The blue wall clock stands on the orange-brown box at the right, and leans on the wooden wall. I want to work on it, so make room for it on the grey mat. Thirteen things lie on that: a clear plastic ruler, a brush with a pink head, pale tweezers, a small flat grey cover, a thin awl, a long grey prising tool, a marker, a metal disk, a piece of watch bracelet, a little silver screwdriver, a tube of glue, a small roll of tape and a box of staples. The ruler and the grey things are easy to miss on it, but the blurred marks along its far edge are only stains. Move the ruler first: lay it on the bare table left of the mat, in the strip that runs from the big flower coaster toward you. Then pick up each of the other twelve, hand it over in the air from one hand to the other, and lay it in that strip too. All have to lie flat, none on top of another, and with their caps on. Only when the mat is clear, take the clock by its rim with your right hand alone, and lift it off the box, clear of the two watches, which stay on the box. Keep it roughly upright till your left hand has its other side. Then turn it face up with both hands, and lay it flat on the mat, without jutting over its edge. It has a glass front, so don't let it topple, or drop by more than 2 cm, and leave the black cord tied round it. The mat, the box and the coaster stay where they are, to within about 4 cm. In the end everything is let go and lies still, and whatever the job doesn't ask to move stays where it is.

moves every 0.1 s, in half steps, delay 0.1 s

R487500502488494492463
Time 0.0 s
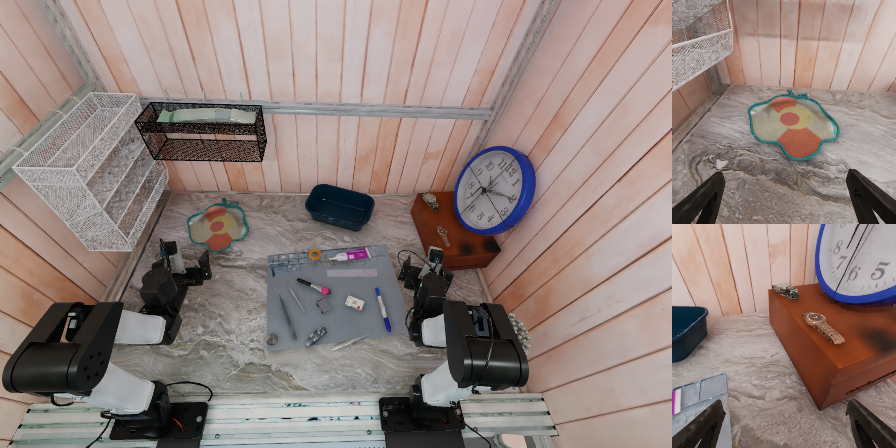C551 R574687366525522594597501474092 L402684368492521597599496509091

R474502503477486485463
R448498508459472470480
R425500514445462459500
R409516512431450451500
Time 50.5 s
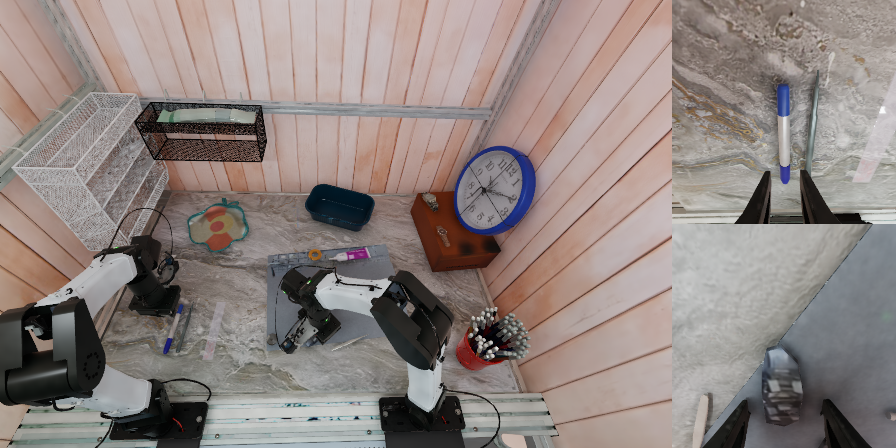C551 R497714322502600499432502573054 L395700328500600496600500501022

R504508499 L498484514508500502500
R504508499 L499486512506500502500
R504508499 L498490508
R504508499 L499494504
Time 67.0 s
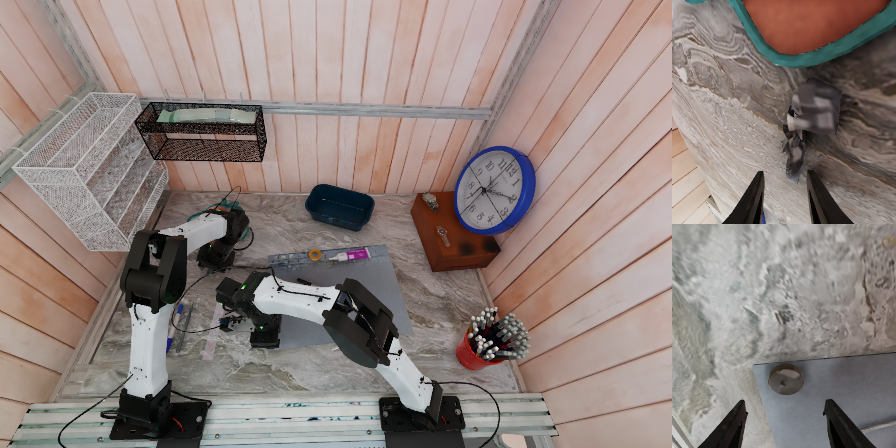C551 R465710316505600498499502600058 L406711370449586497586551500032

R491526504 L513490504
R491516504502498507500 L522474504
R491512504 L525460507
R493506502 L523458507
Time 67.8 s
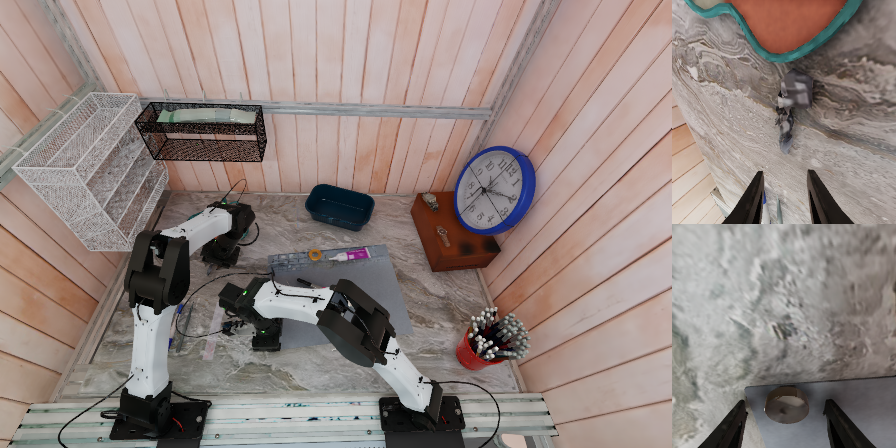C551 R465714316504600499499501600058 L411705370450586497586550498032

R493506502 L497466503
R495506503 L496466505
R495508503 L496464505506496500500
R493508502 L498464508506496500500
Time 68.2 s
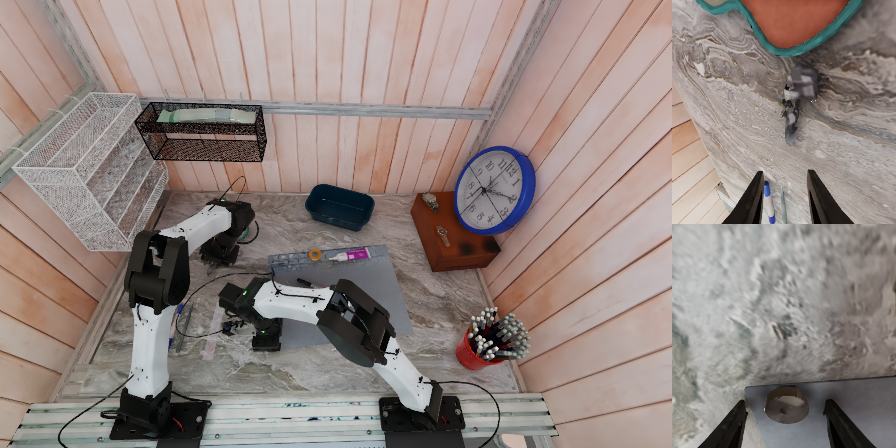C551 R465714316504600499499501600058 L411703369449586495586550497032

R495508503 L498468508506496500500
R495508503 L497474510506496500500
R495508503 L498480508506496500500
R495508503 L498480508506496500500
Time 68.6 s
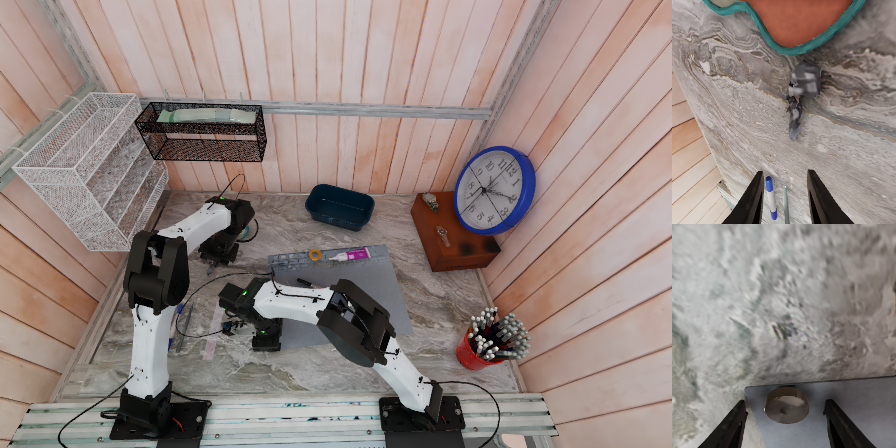C551 R465714316504600499499501600058 L411701369450586495586550497032

R495508503 L497480510508496500500
R495508503 L498484508506498500500
R495508503 L496488505
R495508503 L497494503
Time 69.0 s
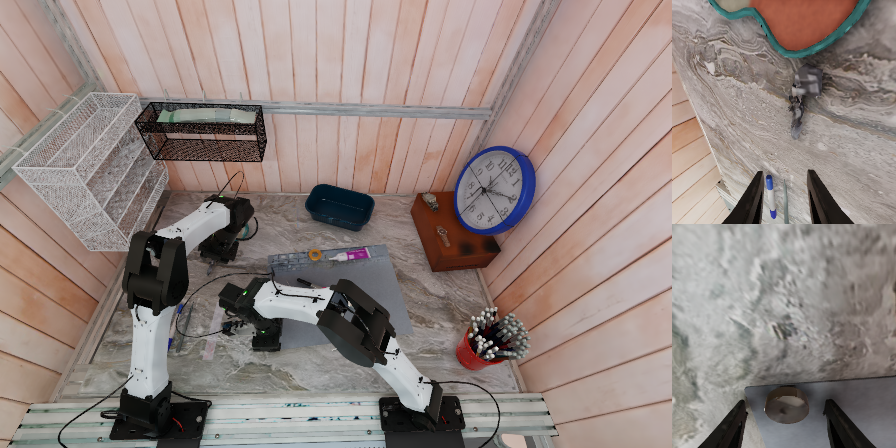C551 R465714316504600499499501600058 L411699370450587497587550499032

R493508502
R495508503
R495508503
R493508502
R493508502
R493498502
R493488502
R491490504
R487492502
R484498504
R484504504
R484506504
R486506504
R487506502
R487506502
R487506502
R487506502
R487506502
R487506502
R489506503
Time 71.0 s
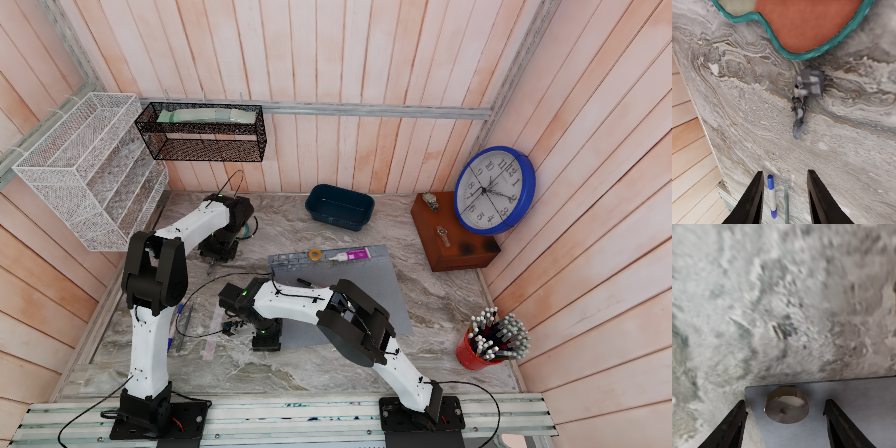C551 R465714316504600499499501600058 L411698370450586497587550499032

R489506503
R489504503
R489506503
R489506503
R489506503
R489506503499500504465 L500502500500500500520
R489504503499500504465 L500502500500500500520
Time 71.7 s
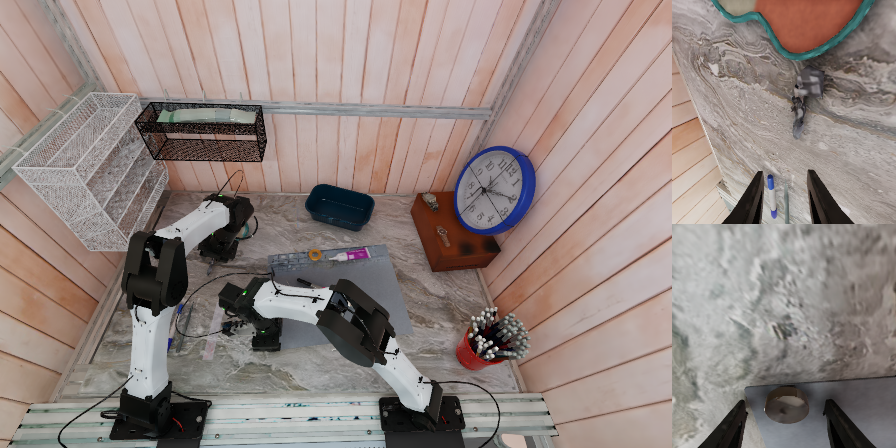C551 R464714317503600500499500600036 L411698370450586497587550499047

R492504500497500503480 L500502500500500500510
R501504496498500499494
R501504496498500499494
R501504496498500499494
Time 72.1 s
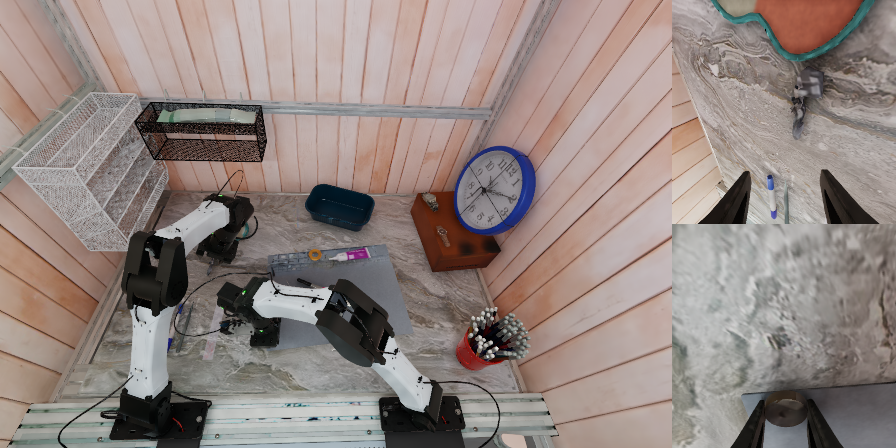C551 R463714317502600500499500600030 L411699371450587498587550499052

R502470499498500499504 L503488497510494486500
R504436501 L507476496521486471500
R510404509495506517500 L524454488534478445500
R520376518494514536500 L539432488549470424500
R534358528493520562500 L563424483553470409500
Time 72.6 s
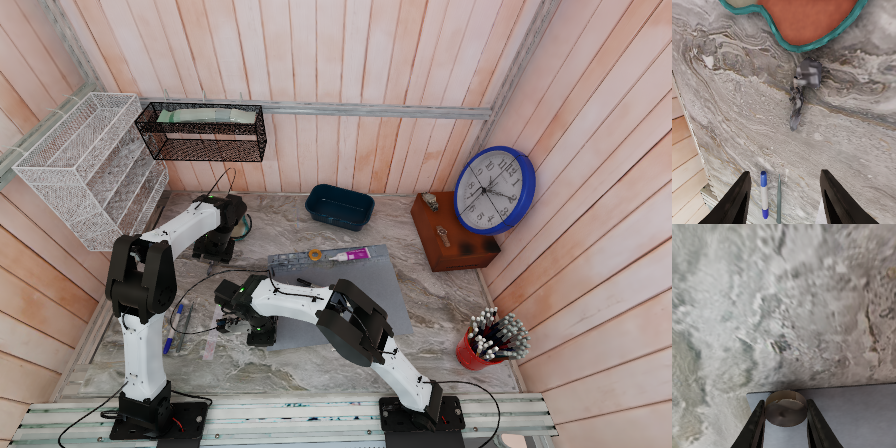C551 R463710316498600496500504600029 L412693367465594505593534511052

R532342549496526588500 L587426479553472401500
R524344561500524608500 L607436481549480393500
R510354565506518618500 L618442480544486390500
R504366568513508620500 L623442483541494387500
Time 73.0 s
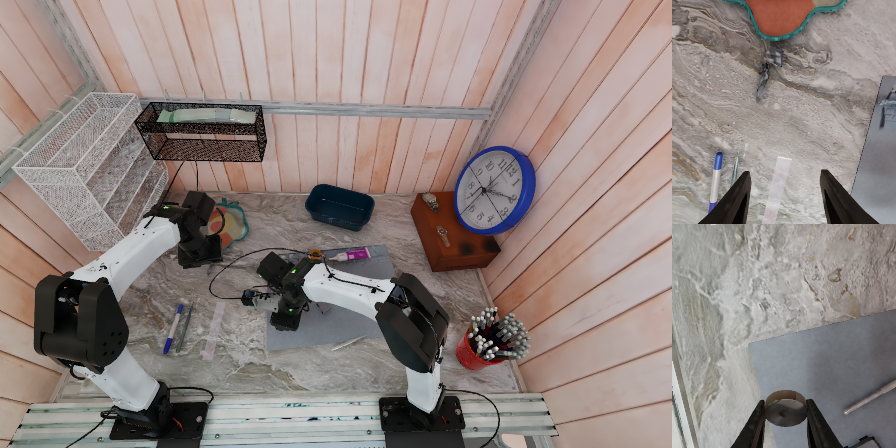C551 R473693325451587496515513598029 L424682357513595529594480526052

R500366573521500623500 L629436487541502385500
R501360577536490623500 L634430490540512382500
R504350580548484624500 L635424493540522382500
R507344579561476615500 L637418495539534386500
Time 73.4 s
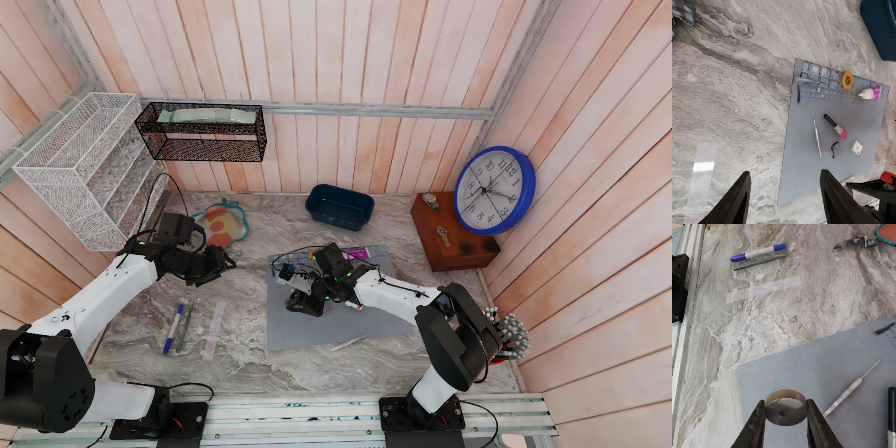C551 R477688335417556502513515598029 L438679351551576540575438522052

R509340577571470608500 L637414493540544389500
R498362558573470587500 L639410494539552399500
R492386535568472569500 L640408490540558410500
R493404509551478546500 L629414491539566422500
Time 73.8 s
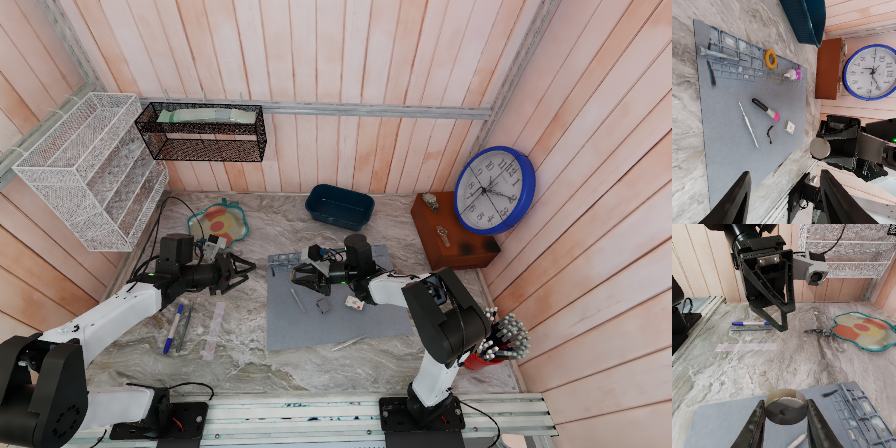C551 R477676348401512501500491600030 L459674349587535534536407502052

R499414498537486529500 L609426490538568432500
R502422499528494518500 L580434488536564446500
R503436503519500514500 L559440482537560457500
R504446507512502510500 L537440481534546468500
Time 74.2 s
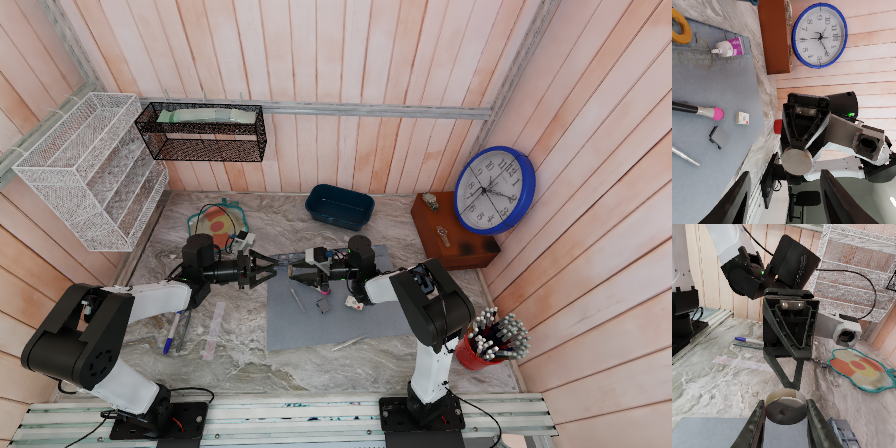C551 R476672347400504496495481598030 L470672350598512516513401491052

R504452509510504507500 L521444483531532478500
R504458507507504506500 L511454482525522486500
R505466505507504504500 L508470486519516493500
R505476505503504503500 L509480490514512496500
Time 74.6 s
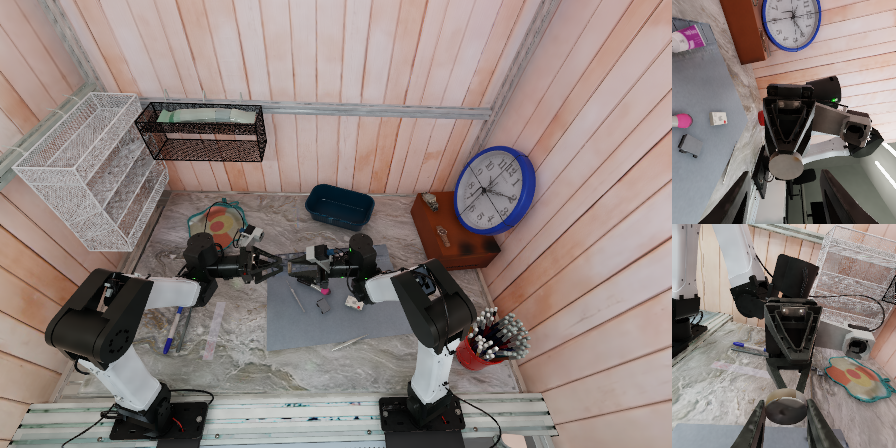C551 R476667347400502496496478597030 L472667349600503508504402482052

R502490507 L509484492512512495500
R500500506 L506488493509510496500
R501504502 L503494497507506498500
R499504502
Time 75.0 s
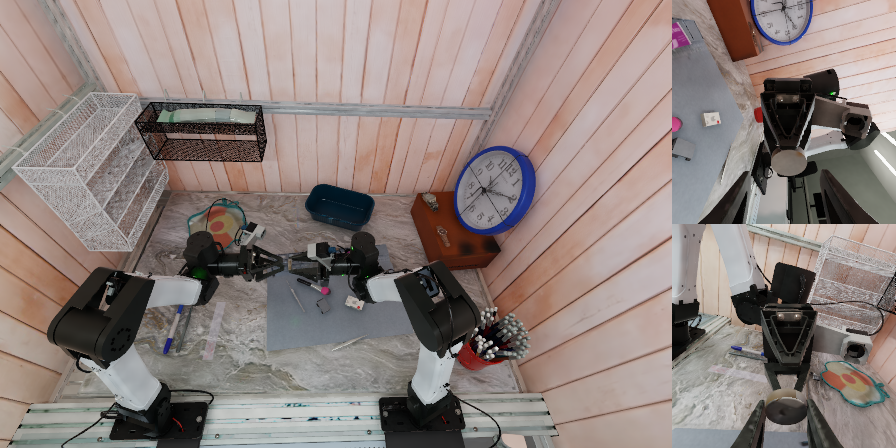C551 R477666347400501496496477597030 L472665348600501503502403477052

R499504502
R499504502 L501504502
R499504502 L501504502
R500504500
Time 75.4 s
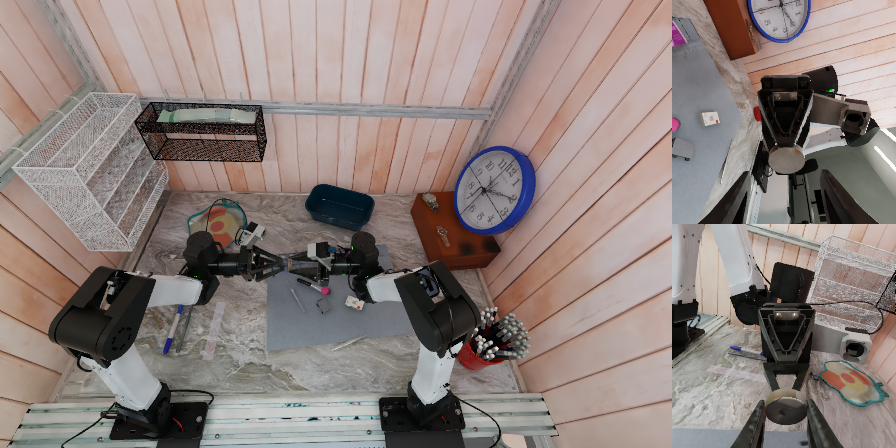C551 R477666348400501497497477597030 L473665348600501502501403476052

hold
R500504500
R500504500
L510500503
L518500503
R500504500 L522500504
L515502506
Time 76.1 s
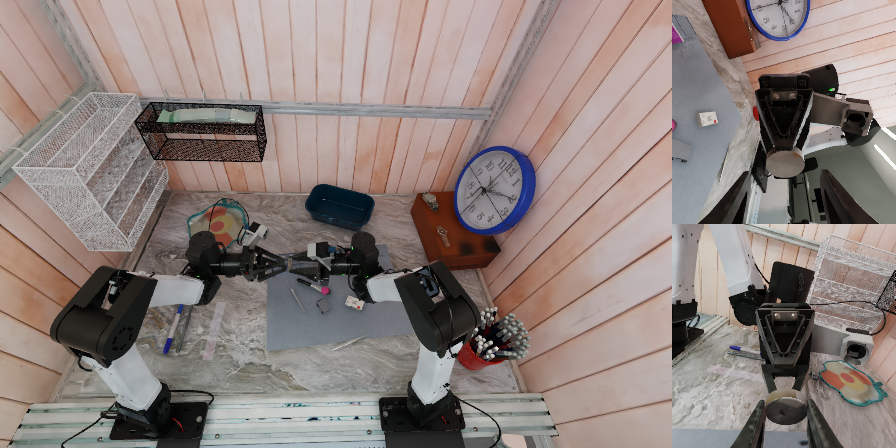C551 R477666348400501497497477597030 L475664347600500501501403475052

L510504507
L512506508
L517506505
L515506504
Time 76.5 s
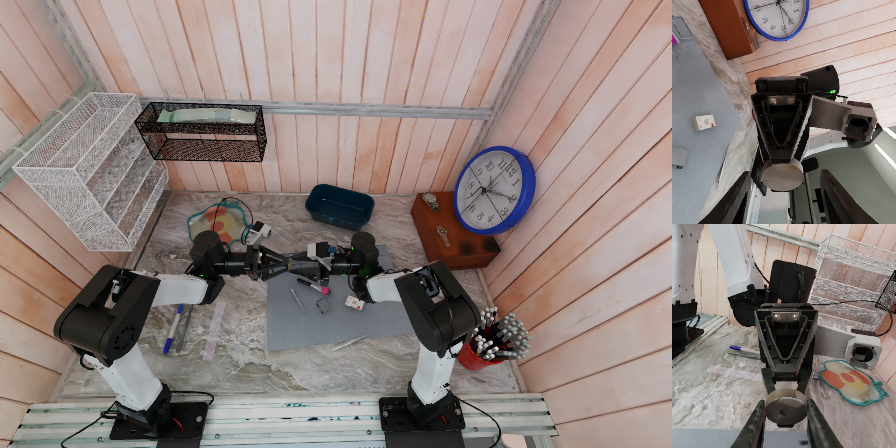C551 R477666348400501497497477597030 L478664347600500501500403475052

L513506506
L506506508
L502506507
L501506504
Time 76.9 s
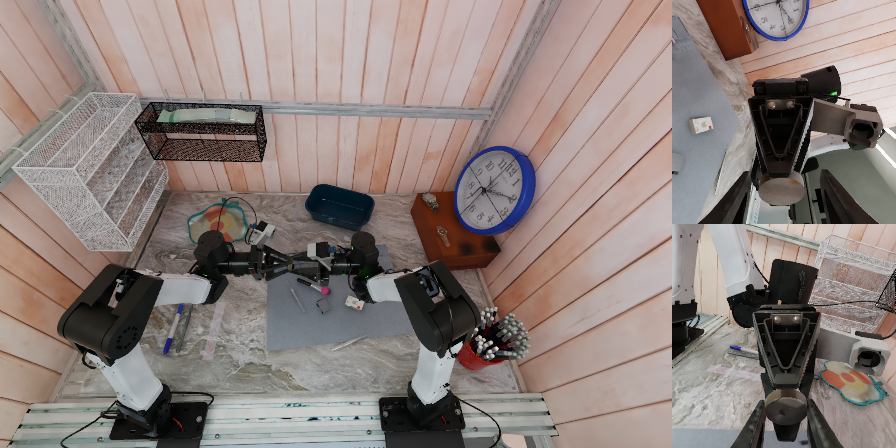C551 R477666348400501497497477597030 L479664348600500501500403475052

L499506504
L499506502
L499506502
L499506502
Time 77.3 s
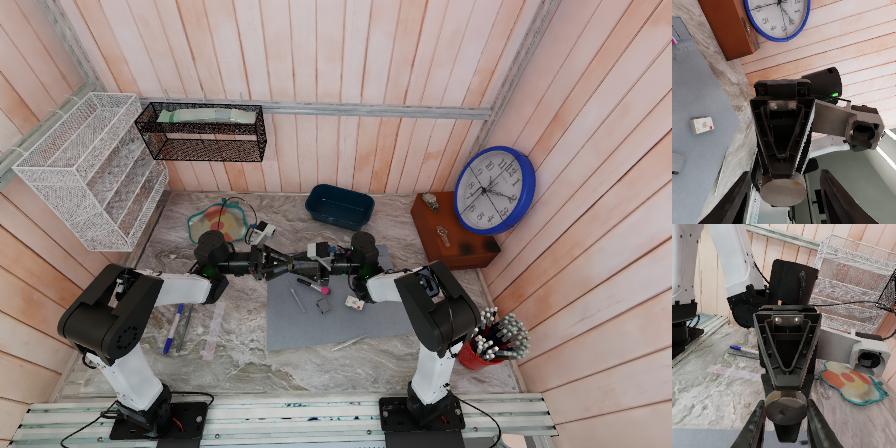C551 R477666348400501497497477597030 L479664348600500502501403476052

L499504502
hold
hold
hold
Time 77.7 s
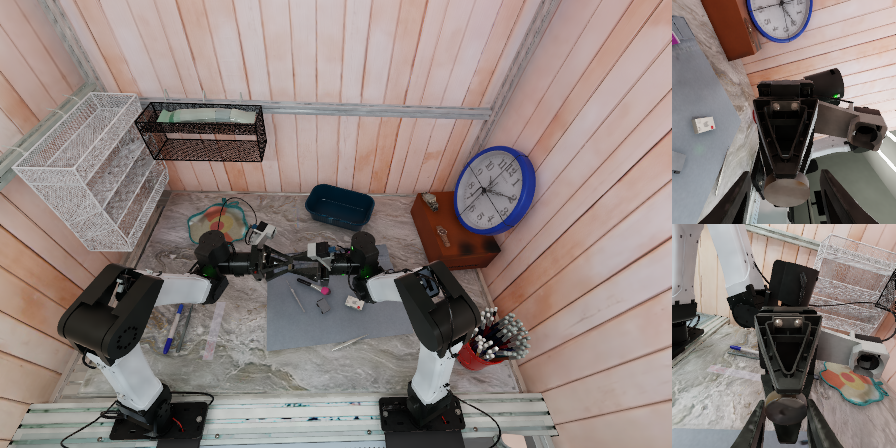C551 R477666348400501497497477597030 L479665348600501502501403476052

hold
L500500500500500500470
L500500500500498500470
L500500500500498500484
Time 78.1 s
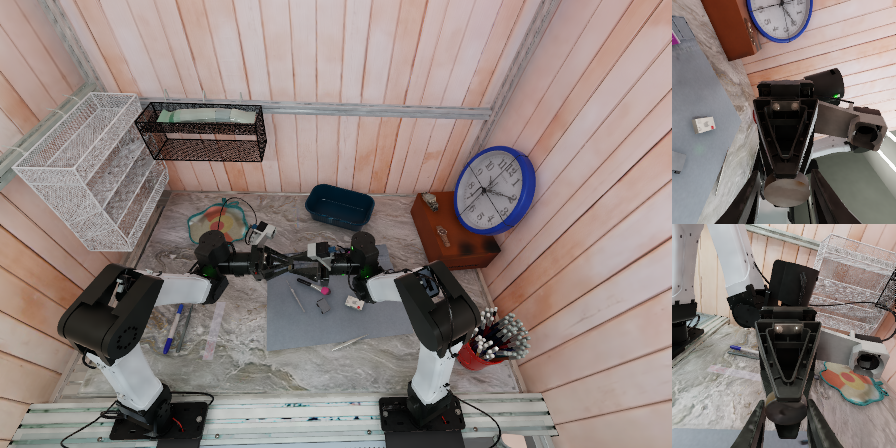C551 R477666348400501497497477597030 L479665348600501502502403476030

L500500500500500500493
L500500500500500500493
L500500500500500500493
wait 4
R500500500500500500514
R500500500500500500512
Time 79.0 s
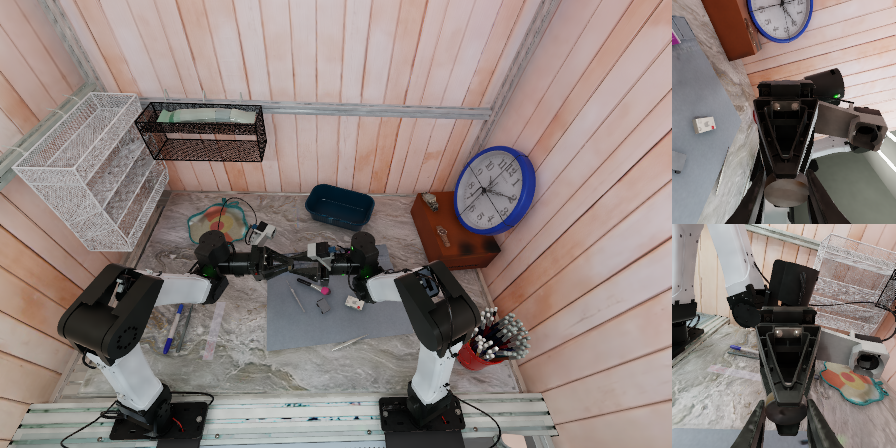C551 R477666348400501497497477597033 L479665348600501503502403477030

R500500500500500500508
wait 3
R511498499 L476500497
R523500498 L453502497
R546504499486508492500 L415506499500486508490
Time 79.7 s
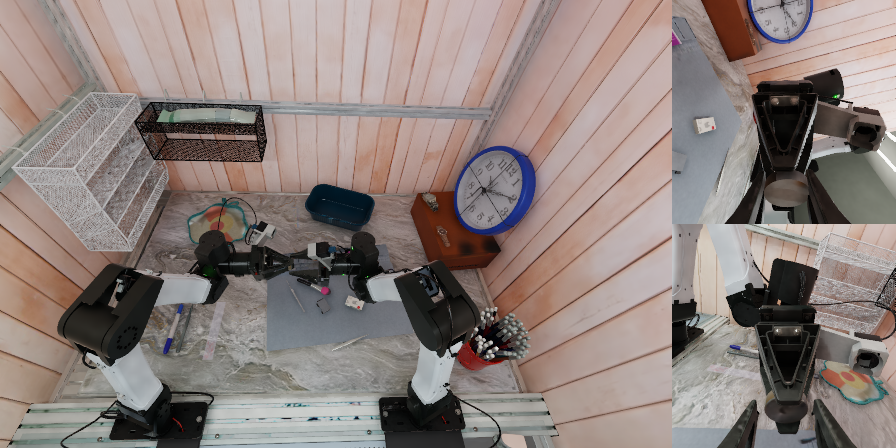C551 R478666349400501498498478597041 L478665349600501503502403477030

R562510493469514485500 L379508501500472515490
R554524486449522473500 L366508497501458527504
R536538483437526465500 L366512497502454538500
R507566483424534453500 L370538496494454550490
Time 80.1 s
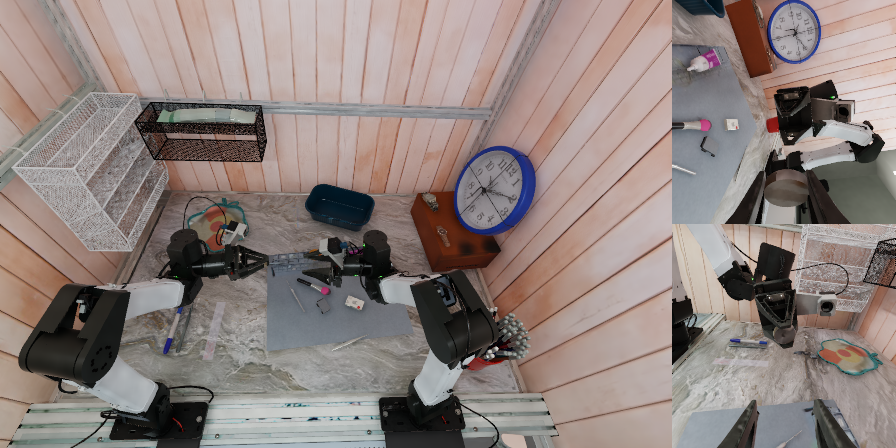C551 R487669349401514510510500600041 L455663351595513527520405475030

R490592485415540442500 L368564498484452558490
R473594484417544433500 L365576499477454573504
R471586485421546427500 L364576494474458582500
R480584490427550419500 L365576491469468595490
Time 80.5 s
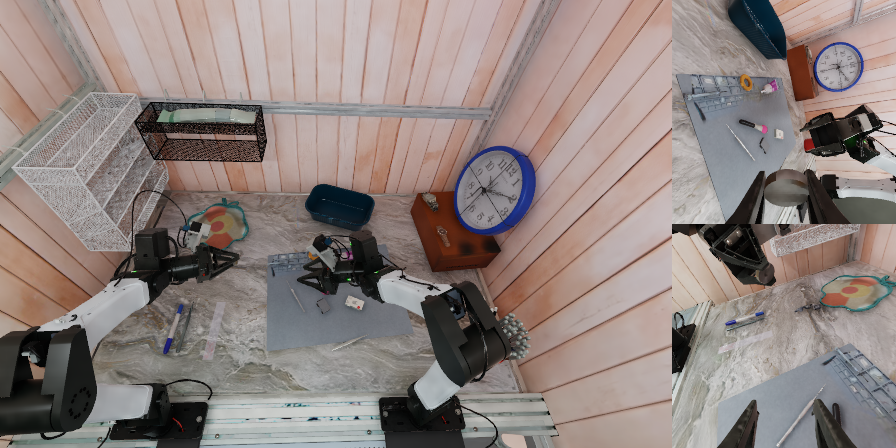C551 R482679348411544514528528592041 L437670355579540547550414489030

R488592490431550414500 L363578486462476604490
R500610485434550404500 L362588481453488607504
R512616479437550399500 L359602478441496606500
R524606476448546391500 L361614471430510601500
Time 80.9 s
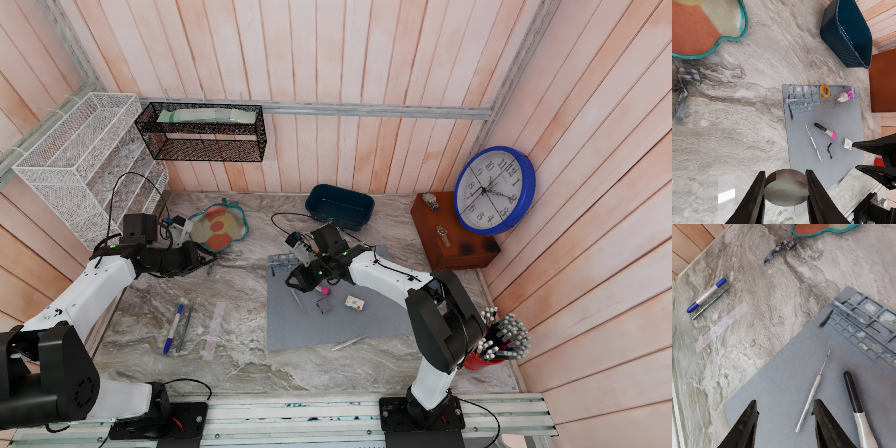C551 R475693349445583510563533571041 L416681359540583540588454508030

R532592474457542390500 L364614465423520596490
R543572473467532397500 L381614464427526579490
R553554467474526407500 L395614462434528564504
R557530466482518432500 L424602460453520541500
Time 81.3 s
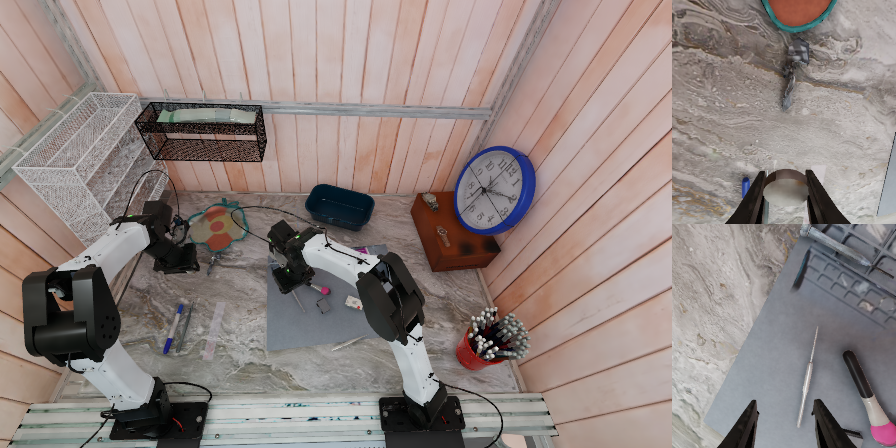C551 R473703349483599502580512558041 L401698359510599510599490507029

R551510469489512457500 L450586465473512523500
R541498472493506475500 L472556475486506513500
R524494480496504484500 L483544480494502507500
R513492485498502491500 L486536484495500503500
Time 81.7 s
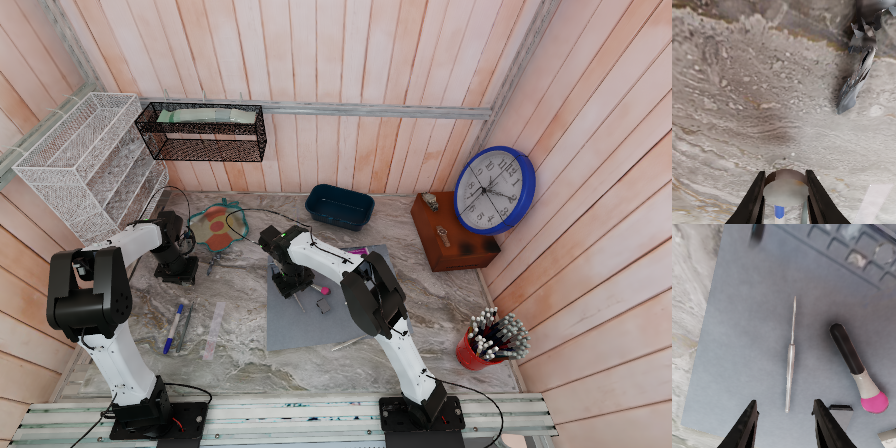C551 R479705347499600498584502554041 L396709357501600501600499500029

R507492490500500494500 L490532483493498502500
R503492490 L490522483492496500500
R498492493 L491518481492496500490
R497494497 L491512479492496500490
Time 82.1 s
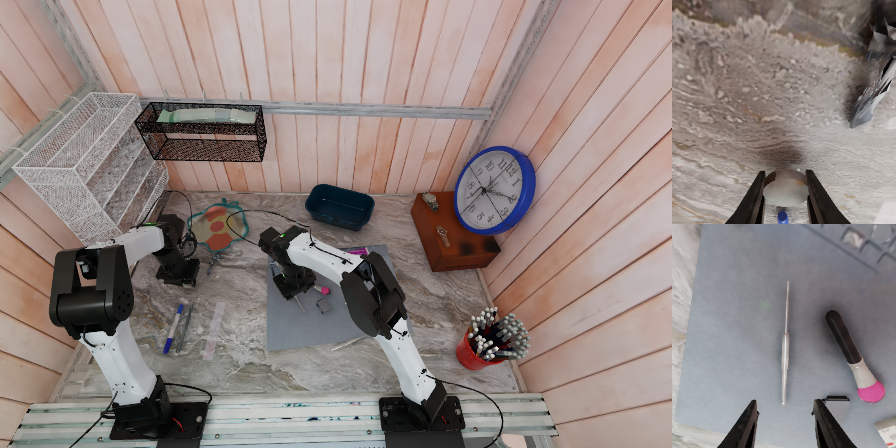C551 R480705345502600498584499554041 L396712357500600501600500499030

R498494501 L492510477492496500504
R497494503 L493510475492496500500
R499494504 L493510475490496499490
R499494502 L494508477492496500490
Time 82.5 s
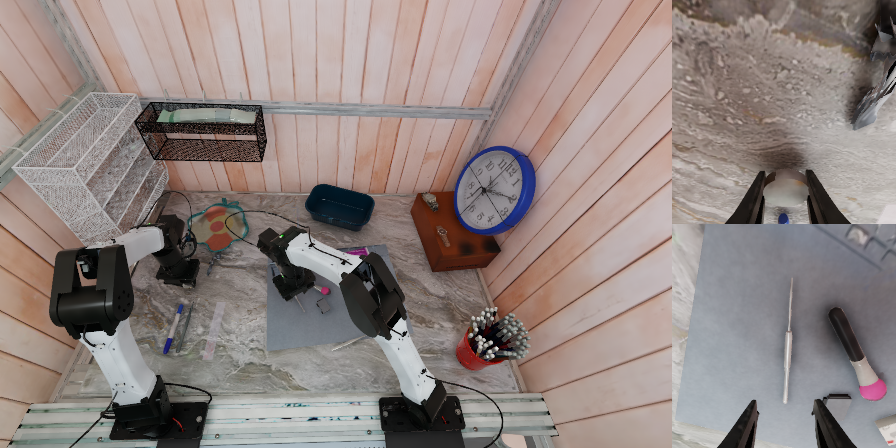C551 R480705345502600498584499554041 L395712356500600500600500500030

R499496502 L496504484494498500504
L499504487
L502502492496500499490
L502502494
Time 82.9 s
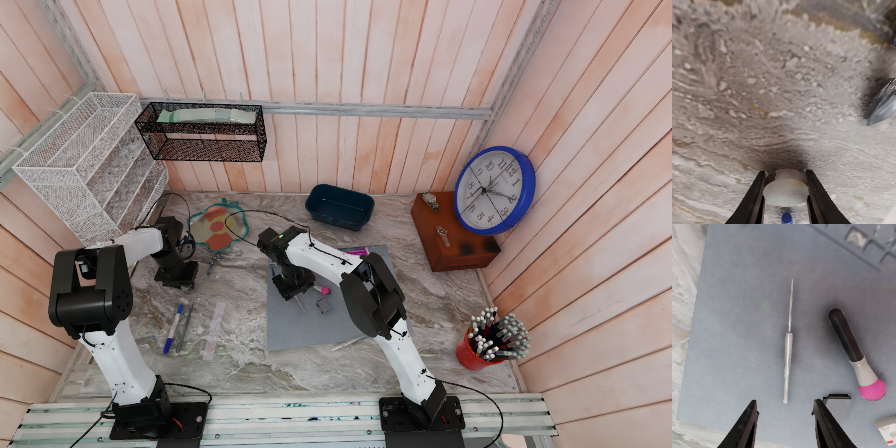C551 R479705345502600498584499554041 L395713355500600499600500501030

L501502496498500499504
hold
L500500500500500500490
hold
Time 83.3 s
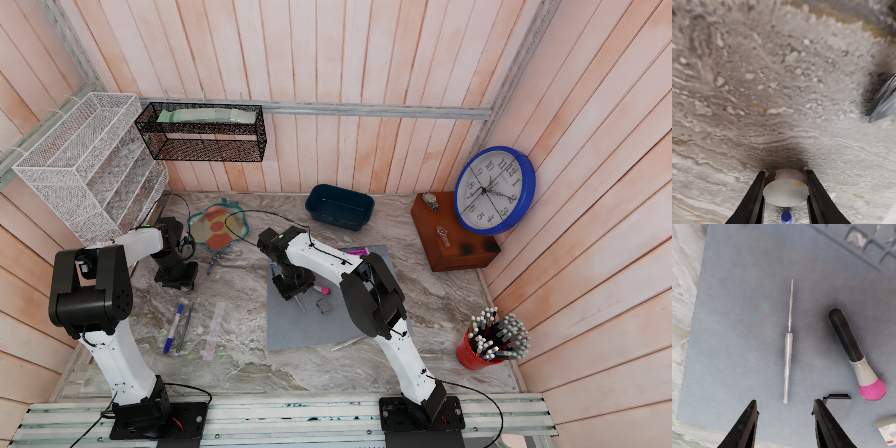C551 R479705345502600498584499554041 L395713355500600498600500501030

L502500501500500500504
R502510501499502502492 L500498500500500500514
R504524501499506502492 L500498500500500500511
R504536501499508502500 L500496500500500500507
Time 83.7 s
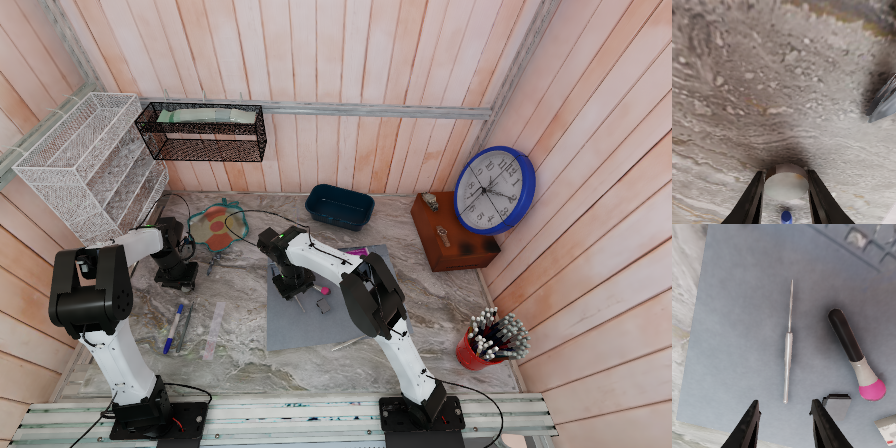C551 R479706345502600498584499554034 L395713355500600498600500501041

R505548497500508500500 L499496502
R501546498499506502500 L501488502
R500542500 L501480502
R499534502 L501460504
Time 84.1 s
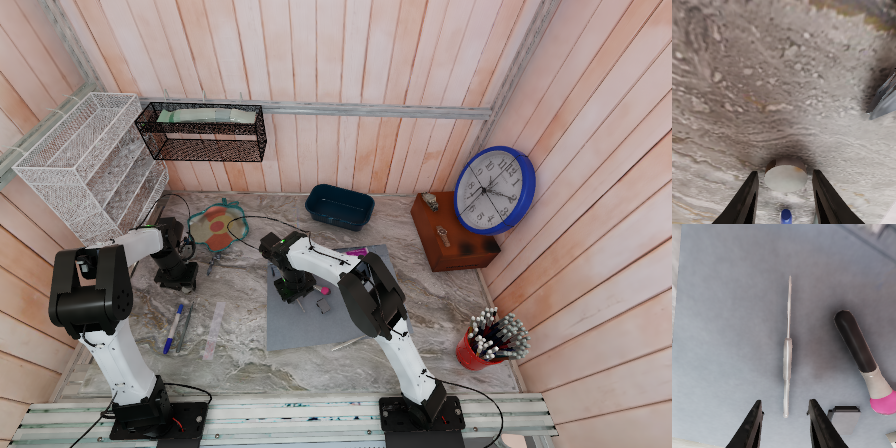C551 R480710345501600499585500553034 L395713353500600496600500501041

R498532499 L500444508
R501530498 L498436514506500500500
R504530495 L499434516508500500500
R506530493 L499436512510500501500
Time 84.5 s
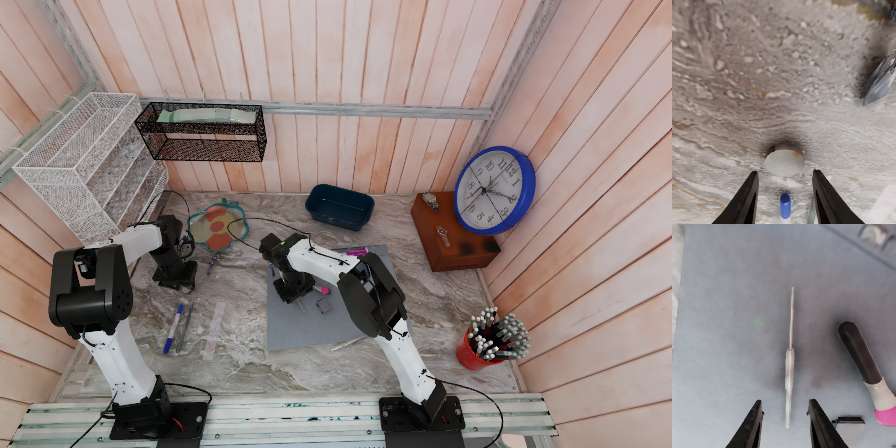C551 R479710346500600500585500553034 L395709353501600494600500501041

R507530491495504496500 L499438512510500501500
R506528493495504496500 L498442514510500501500
R506528493495502496500 L498444516510500501500
R506530493495502496500 L498446516510500501500
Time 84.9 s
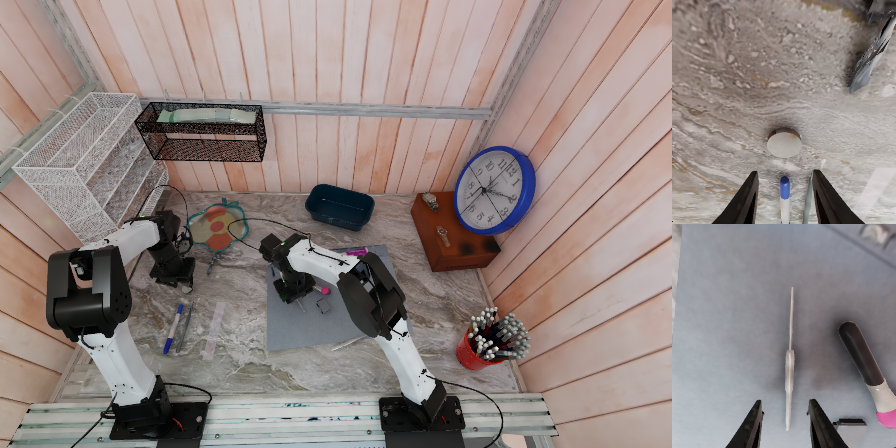C551 R479711346500600500585500552034 L395705353501600494600499501041

R506530493 L498446514510500501500
R506530493495502496500 L498448514512500503500
R506526493 L498454514512500503500
R504520495 L498458514512500501500
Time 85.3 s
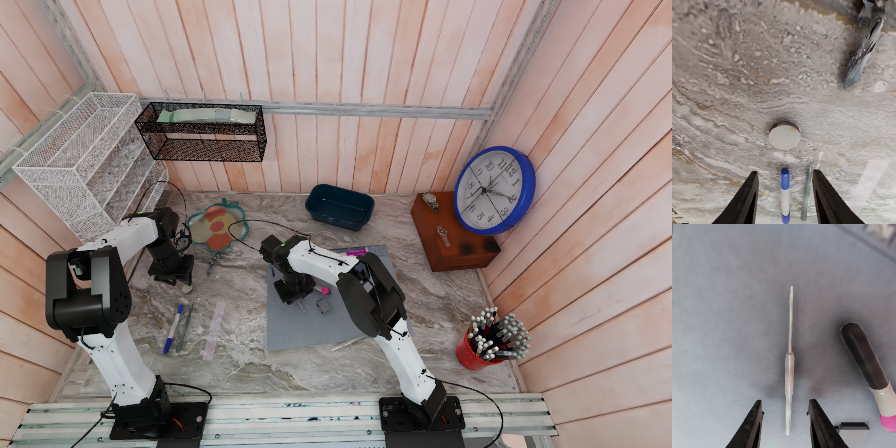C551 R479713345500600500586500552034 L395703353501600493600499501041

R503514497 L500462515512500501500
R502506499 L499462516512500501500
R502506499 L499464518514500502500
R502506499 L499464518514500502500
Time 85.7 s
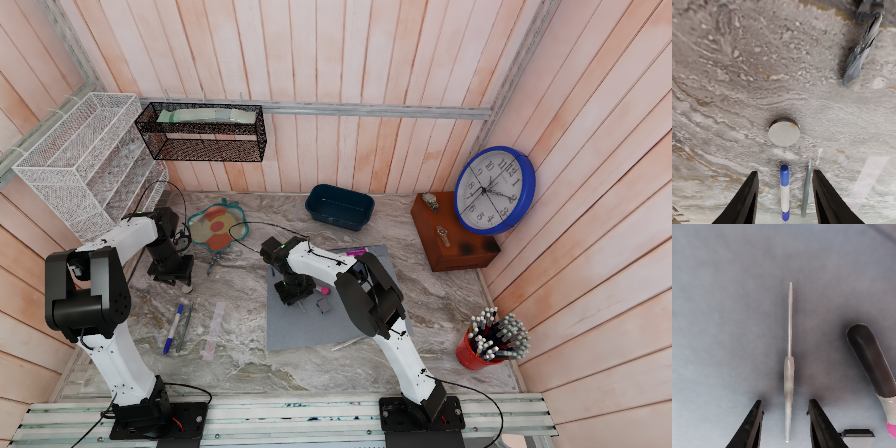C551 R480714345501600499586500552034 L395701353501600494600499501041

R502506499 L499468516512500501500
R502506499 L499480512508500500500
R502506499 L501494504
R502506499 L501504498
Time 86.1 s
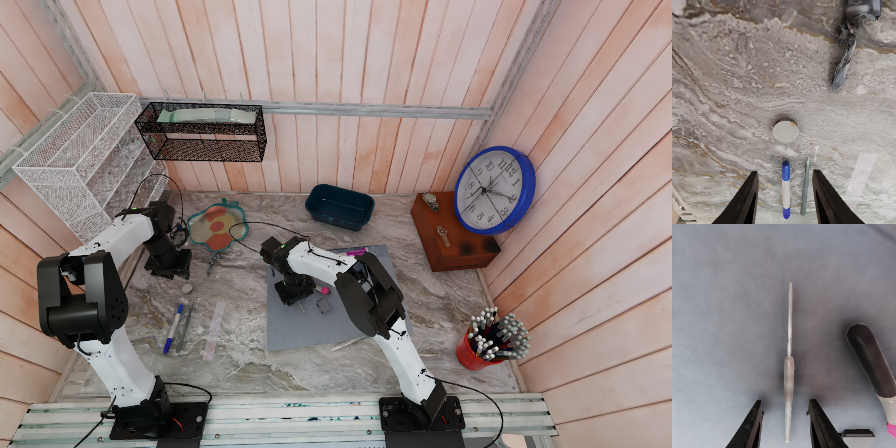C551 R480714345501600499586500551034 L395698355500600499600500501041

R502506499 L501504498
R502504499 L501504498
R502504499 L499504498
R502504499 L501504498
R502504499 L501504498
R501504498 L499504498
R501504498 L499504498
R501504498 L501504498
R501504498 L501504498
R501504498500500500467 L501504498
R501504498500500500467 L501504498
R503504497501500498486 L501504498
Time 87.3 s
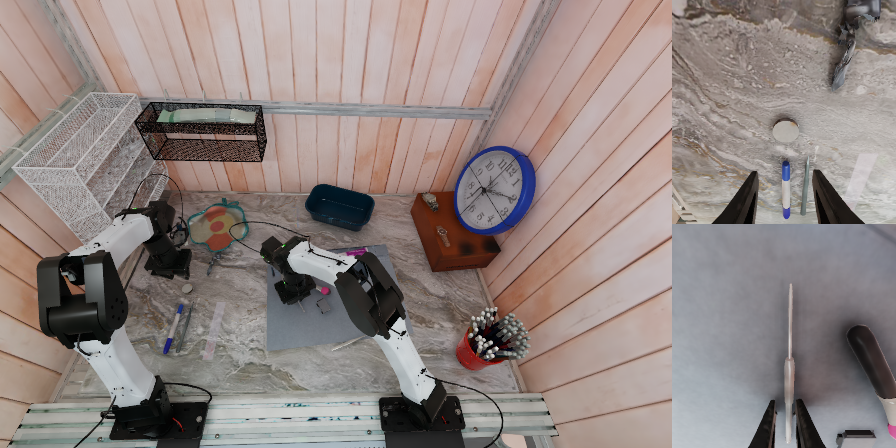C551 R479714345500600499586500551005 L395698355500600499600500501041

R503498497 L499504498
R503498497 L501504498
R503498497 L501504498
R504472495 L507486498513492489500
R504446495 L515466498527484477500
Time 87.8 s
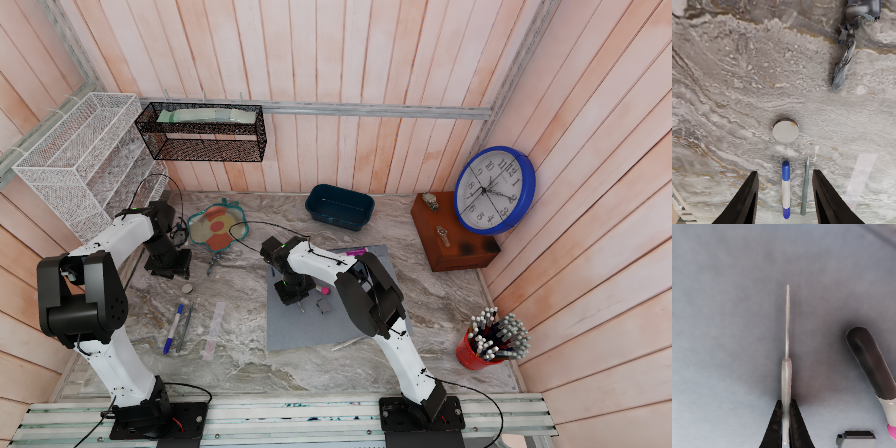C551 R479714345501600499586500551005 L395698353502600498600498502041

R503420497500510515497 L552432500547474453500
R501396498503520534497 L585396516568468436500
R495374503506536566497 L623386523573472419500
R487350511512546591497 L645390525571480406500
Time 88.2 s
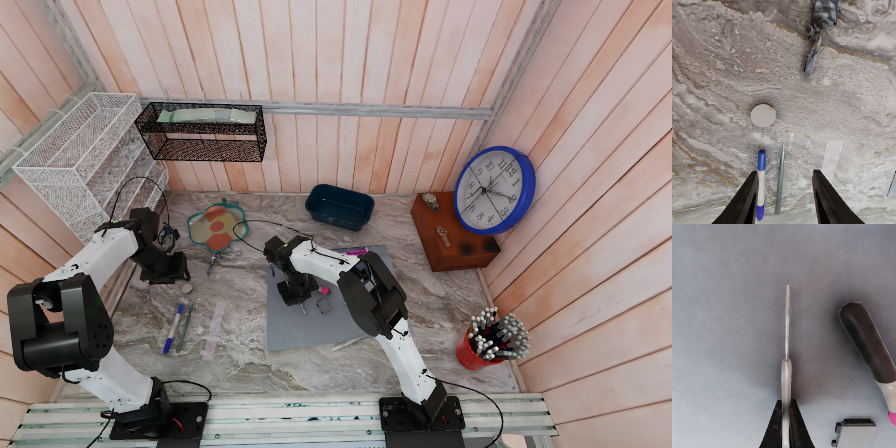C551 R485710341491599493591511540005 L406687350527593526594469513041

R469336522516548613497 L656402528559492394500
R454334530519546624497 L663406526553504388500
R446338530517534630497 L668402525547520387500
R446334530516526634497 L675394521545534388500
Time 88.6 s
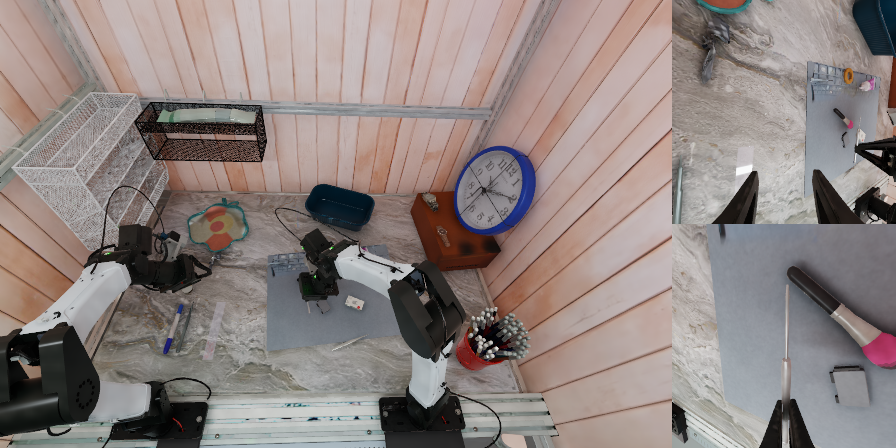C551 R487698341446584503583554513005 L428681349565562543566425508041

R446324530517512636497 L674388518539546399500
R451310527523500638497 L671388513536552410500
R450300523529484631497 L668396510530560423500
R454292516538472623497 L665410504526562432500
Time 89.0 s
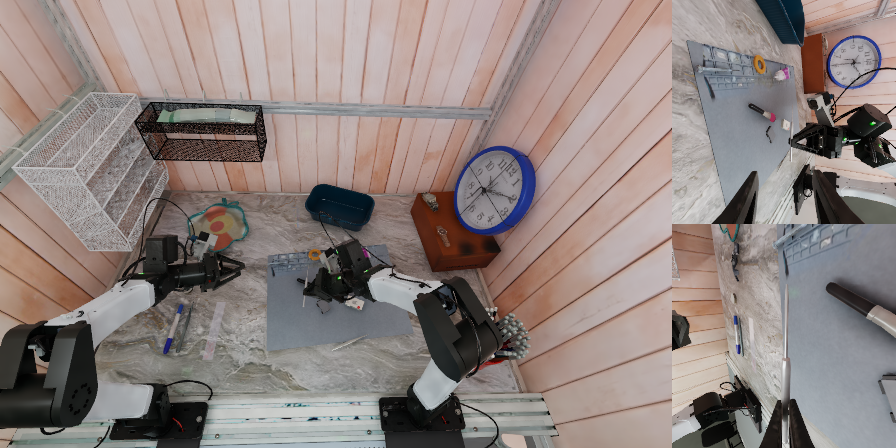C551 R484688343411544509544590502005 L453674351592526530530405492041

R452308509544466602497 L644420499524562445500
R454342499543464583497 L623428493524560453500
R469374491539470559497 L589430494526544466500
R485390487537480540497 L557428496529528477500
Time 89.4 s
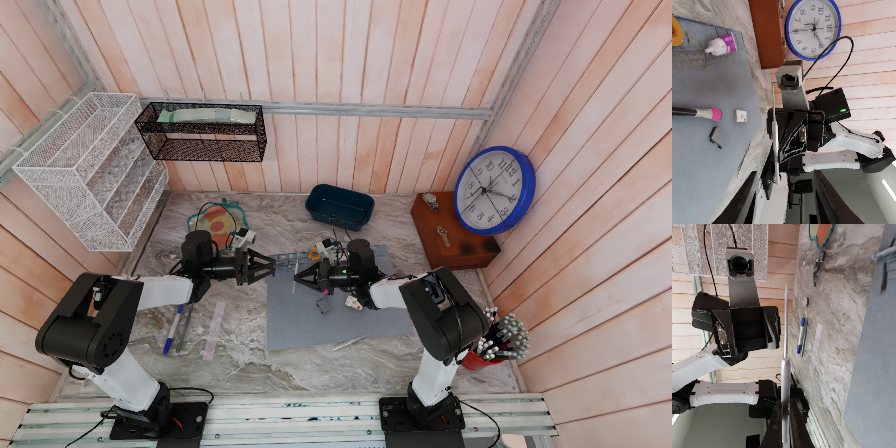C551 R478678345401512502512599509005 L470672352599507509508401489041

R494398486534488528497 L538432492529516485500
R495412488531492521497 L537448496524510490500
R496426491527494516497 L539464495519508493500
R498432493525496513497 L542472499516506494500
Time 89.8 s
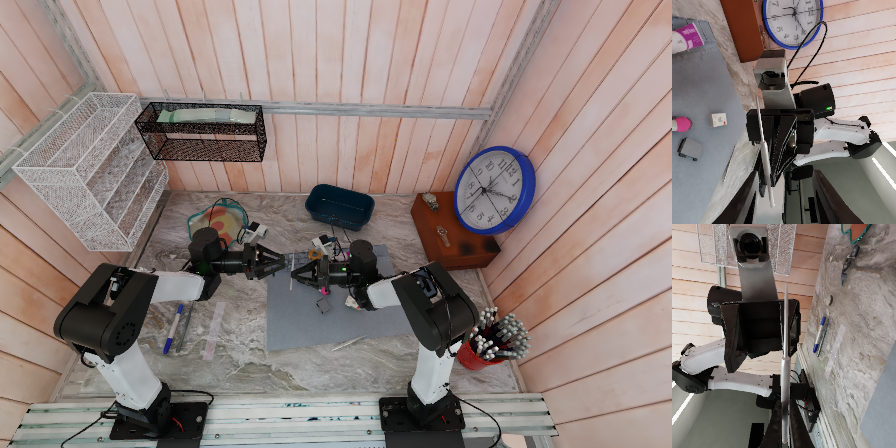C551 R477673345400506500505599513005 L474667351600504505504401483041

R499440496522496510497 L534476504516502494500
R499450498518498509497 L525478507514502494500
R498466501513500506497 L517478507514500496500
R497484503506500502497 L513478506514502496500
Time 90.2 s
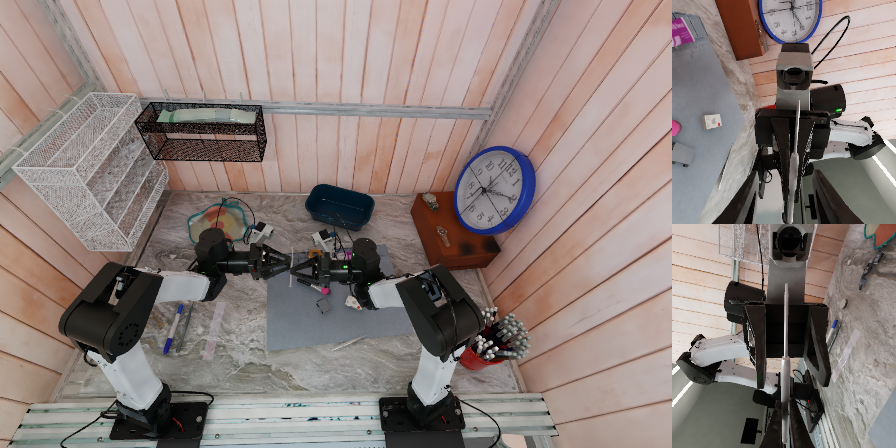C551 R477667344400501498500597522005 L477667351600503504504402483041

R498496506 L513476504516502496500
R499500504 L513476504514502496500
R499504502 L513478504514502496500
R500506500 L510480503514502496500
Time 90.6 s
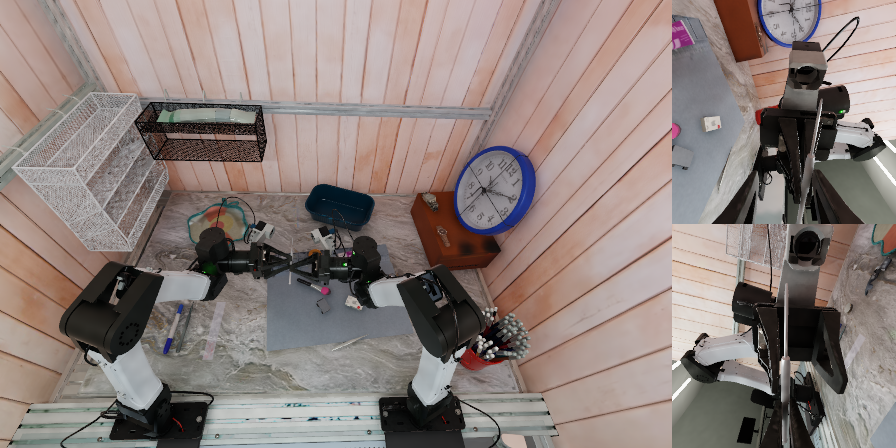C551 R477665344400500498500597523005 L478666351600503504503402481041

R500504500 L506488502511502497500
R500502500 L502496501507500498500
R499502502
hold
